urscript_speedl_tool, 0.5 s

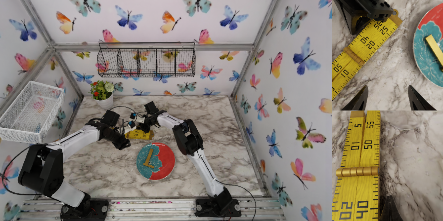R -182 871 570, -72 69 7, 12 1 99, 0. L -220 795 432, 33 91 24, 63 -2 -78, 63. Camera 884, 0 77 63, 100 0 0

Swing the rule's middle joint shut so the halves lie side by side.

speedl(in_tool([-0.002, 0.008, -0.007, -0.01, 0.00, 0.00]), a=5) # right
rq_move(255) # right
speedl(in_tool([-0.015, -0.037, 0.000, -0.03, -0.07, 0.18]), a=5) # left
rq_move(18) # left
